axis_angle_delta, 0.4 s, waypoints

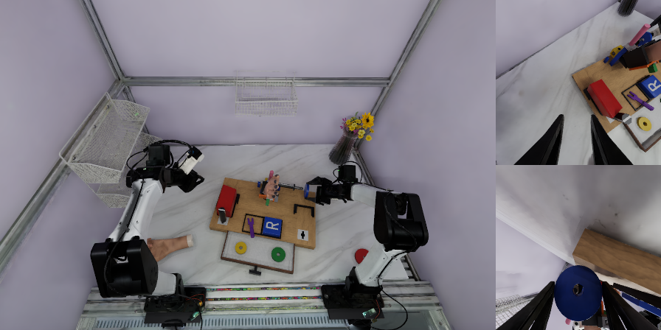R 399 -221 66, 43 64 -64, -89 19 -41, 62. L 370 243 218, 52 -49 -70, -68 -74 1, 38. Camera -119 71 883, 63 -2 -77, -2 -100 1

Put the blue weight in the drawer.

right position: -11.1 -1.8 9.5; rotation: -0.85 -0.29 0.44 26.7; gripper: 5.6
left position: 0.0 0.0 0.0; rotation: -0.70 0.52 -0.48 0.1; gripper: 3.7
